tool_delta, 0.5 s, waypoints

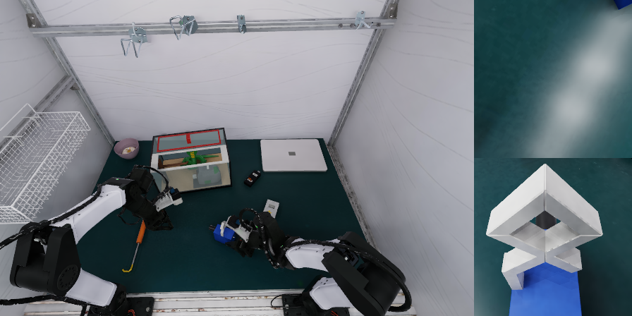R -32 799 342, -78 53 35, 41 0 91, 63. L -263 762 372, 45 89 -2, 49 -27 -83, 38. Camera 856, -1 74 67, 100 2 0

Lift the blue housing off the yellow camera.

R499499501500500500501 L557537528480529562501
